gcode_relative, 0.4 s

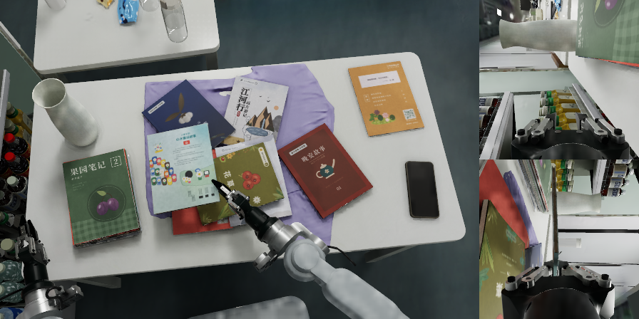R 504 -6 101, 81 57 -14, 11 8 99, 8. L 498 463 107, 96 20 -19, -19 -4 -98, 30. Camera 185 -4 1133, 33 -7 -94, -20 -98 0

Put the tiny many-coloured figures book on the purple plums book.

T1 G91 G1 X-7.5 Y101.9 Z-2.0 A-0.2 B0.2 C1.8 S0.0
T2 G91 G1 X0.0 Y0.0 Z0.0 A0.0 B0.0 C0.0 S30.5
